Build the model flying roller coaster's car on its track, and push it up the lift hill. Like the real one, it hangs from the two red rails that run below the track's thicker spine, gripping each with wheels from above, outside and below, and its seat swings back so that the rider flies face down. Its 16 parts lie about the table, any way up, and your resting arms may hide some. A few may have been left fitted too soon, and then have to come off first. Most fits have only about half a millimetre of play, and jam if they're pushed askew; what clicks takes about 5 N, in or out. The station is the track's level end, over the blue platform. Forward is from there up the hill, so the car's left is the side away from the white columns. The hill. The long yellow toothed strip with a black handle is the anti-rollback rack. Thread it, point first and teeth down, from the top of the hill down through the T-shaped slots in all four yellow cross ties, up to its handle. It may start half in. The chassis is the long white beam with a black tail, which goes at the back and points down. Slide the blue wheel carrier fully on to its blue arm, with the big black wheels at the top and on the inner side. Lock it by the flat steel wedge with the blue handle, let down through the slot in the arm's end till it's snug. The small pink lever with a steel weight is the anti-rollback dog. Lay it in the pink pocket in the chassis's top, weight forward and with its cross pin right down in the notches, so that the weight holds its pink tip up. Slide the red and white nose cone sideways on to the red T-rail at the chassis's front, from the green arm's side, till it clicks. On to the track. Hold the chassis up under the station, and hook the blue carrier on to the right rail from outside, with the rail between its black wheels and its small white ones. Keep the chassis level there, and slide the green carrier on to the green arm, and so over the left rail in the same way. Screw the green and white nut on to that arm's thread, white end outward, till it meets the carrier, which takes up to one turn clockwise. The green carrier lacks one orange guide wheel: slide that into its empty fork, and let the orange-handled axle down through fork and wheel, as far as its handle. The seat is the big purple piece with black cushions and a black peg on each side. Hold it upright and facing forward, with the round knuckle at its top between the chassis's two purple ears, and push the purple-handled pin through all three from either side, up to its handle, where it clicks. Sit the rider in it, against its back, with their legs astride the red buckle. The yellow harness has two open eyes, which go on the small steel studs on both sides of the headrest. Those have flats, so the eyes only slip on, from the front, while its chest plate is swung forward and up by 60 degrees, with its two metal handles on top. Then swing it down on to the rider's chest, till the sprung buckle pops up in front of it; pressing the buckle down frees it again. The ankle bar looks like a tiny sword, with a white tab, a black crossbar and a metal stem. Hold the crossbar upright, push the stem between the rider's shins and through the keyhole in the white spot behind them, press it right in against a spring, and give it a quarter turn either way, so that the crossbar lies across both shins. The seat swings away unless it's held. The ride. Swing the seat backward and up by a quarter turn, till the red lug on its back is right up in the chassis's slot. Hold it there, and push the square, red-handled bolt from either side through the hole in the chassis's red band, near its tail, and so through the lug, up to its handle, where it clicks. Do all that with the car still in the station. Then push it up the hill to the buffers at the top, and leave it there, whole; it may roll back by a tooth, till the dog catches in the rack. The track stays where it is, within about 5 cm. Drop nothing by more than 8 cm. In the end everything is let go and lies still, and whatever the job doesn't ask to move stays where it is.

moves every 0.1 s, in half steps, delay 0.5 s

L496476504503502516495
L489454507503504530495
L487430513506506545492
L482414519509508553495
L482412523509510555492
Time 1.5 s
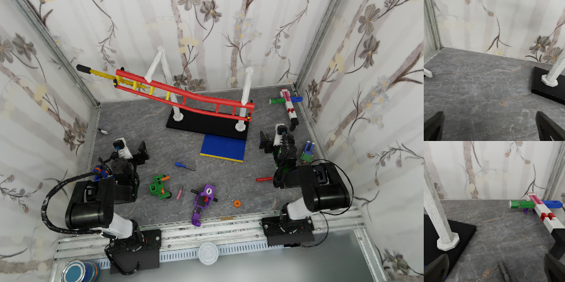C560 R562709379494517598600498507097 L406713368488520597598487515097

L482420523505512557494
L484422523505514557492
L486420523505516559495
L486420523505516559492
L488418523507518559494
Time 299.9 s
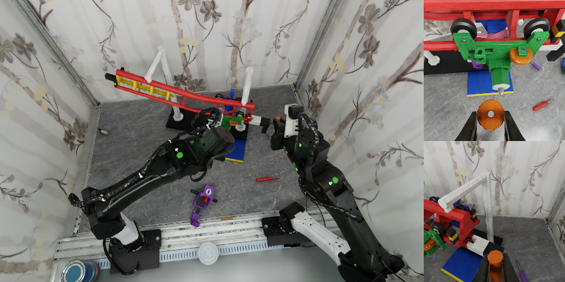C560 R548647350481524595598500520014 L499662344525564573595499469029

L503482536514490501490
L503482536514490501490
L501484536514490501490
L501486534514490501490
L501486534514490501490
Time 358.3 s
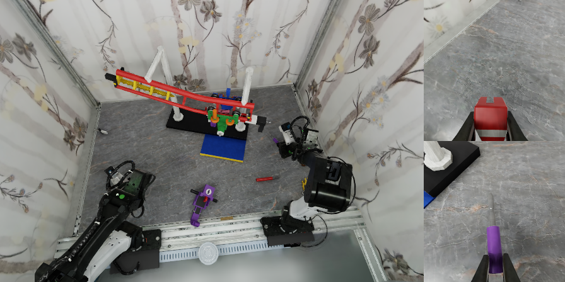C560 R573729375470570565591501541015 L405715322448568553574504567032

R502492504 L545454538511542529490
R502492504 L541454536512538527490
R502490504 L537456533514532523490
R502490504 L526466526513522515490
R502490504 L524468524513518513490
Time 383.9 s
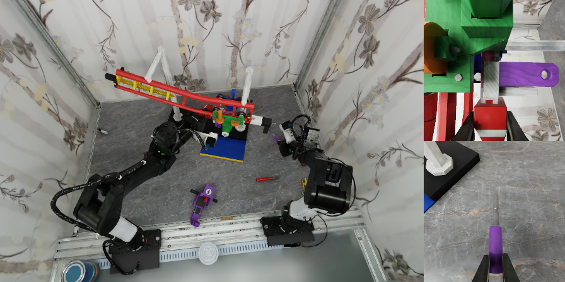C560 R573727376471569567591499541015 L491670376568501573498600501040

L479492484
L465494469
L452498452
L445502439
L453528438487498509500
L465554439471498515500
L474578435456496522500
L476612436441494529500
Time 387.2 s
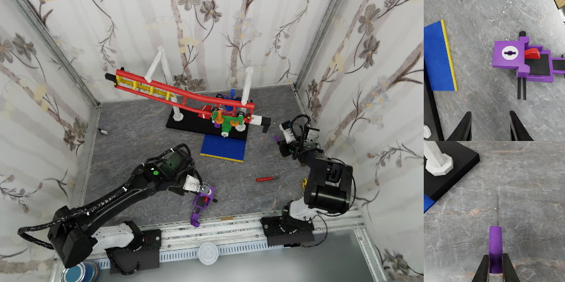C560 R573727376471569567591499541015 L475711322536590525465538415039

L476532456477500514500
L475526460479500512500
L477524464481500510500
L475524466481500510500
L475524466483500511500
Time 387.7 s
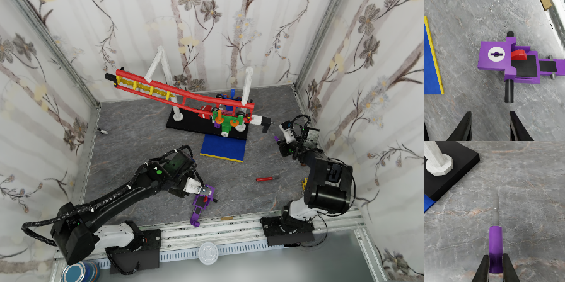C560 R573727376471569567591499541015 L474714319533593517464529411039

L475524468483500513500
L475524468483500513500
L475524468483500513500
L475524468483500513500
L475524468483500513500
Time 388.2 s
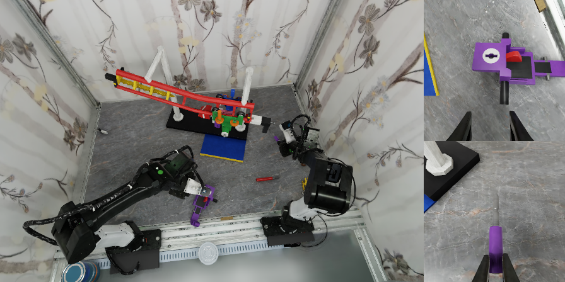C560 R573727376471569567591499541015 L474714318533593516464528411039

L475524468483500513500
L477522470485500511500
L482516476487500509500
L485514483492500505500
L489512487494500503500
L491510489
L491510489
L491510489
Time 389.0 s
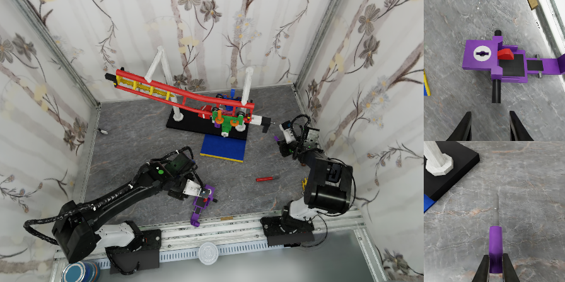C560 R573727376471569567591499541015 L472716315530595512463522410039

L491510491
L491510491
L491508491
L493508493
L493508493
L493508493
L493508493
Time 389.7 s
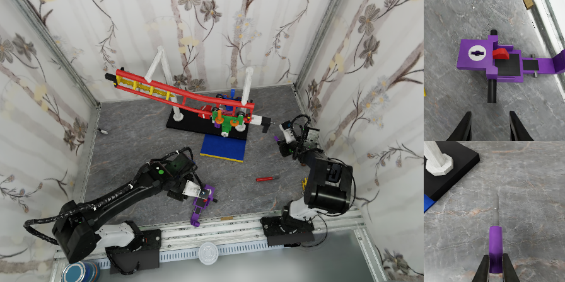C560 R573727376471569567591499541015 L472716315529595510463521409039

L500524500500502502500
L505536507
L511542511502504500500
L513530513
L515524511504504498500
L515520511506504497500
L511526509504504498500
L507522507
L507520507
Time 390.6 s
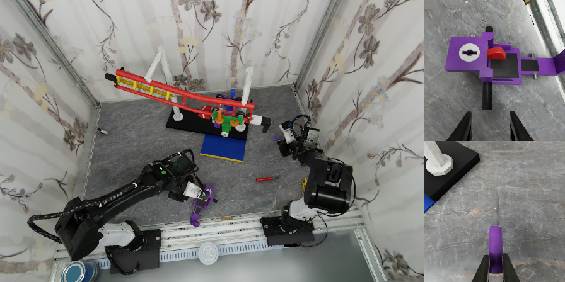C560 R573727376471569567591499541015 L472721315527596508463518409039

L507520507
L508524505
L506524505
L506518505
L504510504
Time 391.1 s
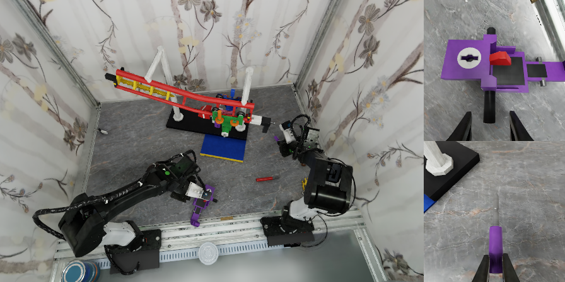C560 R573727376471569567591499541015 L474724316528596509462519409039

L502508504
L500508502
L500508502
L500508502
L500508502
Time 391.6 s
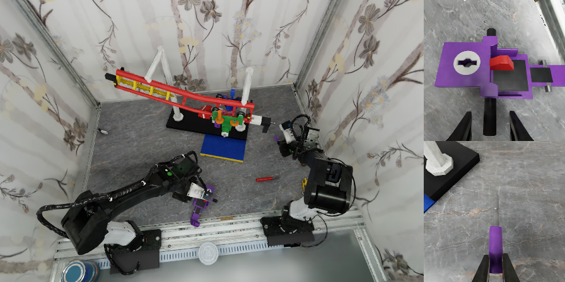C560 R573727376471569567591499541015 L475727316529595509462520410039

L500508502
L500508502
L500508502
L498506502
L498504502
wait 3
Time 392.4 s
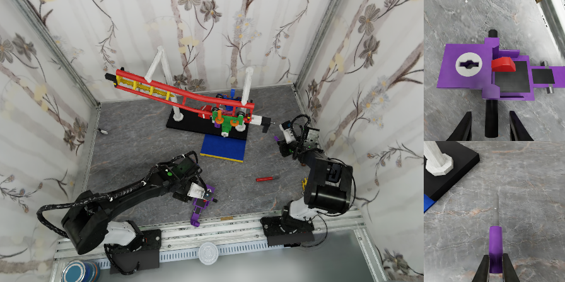C560 R573727376471569567591499541015 L475727316529595509462520410039

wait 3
L498502500502502500460
L498502500500502500460
L500500500500502500483
L500500500500500500487
L500500500500500500487
L500500500500500500487
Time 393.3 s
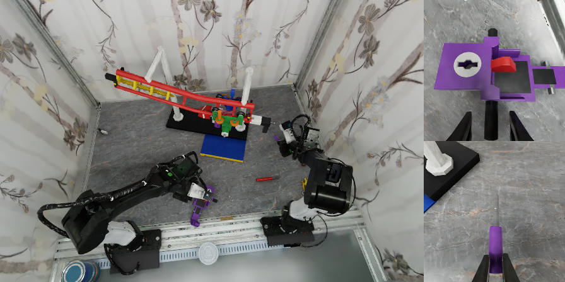C560 R573727376471569567591499541015 L475728316529595510462521410017

L500482500
L500464500
L500448500
L500432502
L506438505
L506450503503500494490
L504464502503500494490
L506468503
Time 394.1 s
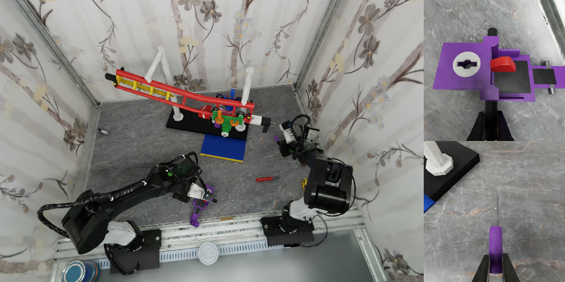C560 R573727376471569567591499541015 L474727316527596509461519410014

L510468505505500492490
L511466507505500492490
L511466507505500492490
L511466507505500492490
L513466507505500490490
